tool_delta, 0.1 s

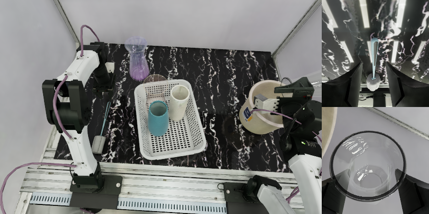R 492 526 341, 29 21 93, -30 -91 30, 75. L -243 728 422, 0 100 0, 100 0 -5, 38. Camera 810, 1 89 45, 100 -2 0

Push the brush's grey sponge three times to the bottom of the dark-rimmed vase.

R488508500497492496461 L500500500500500500501
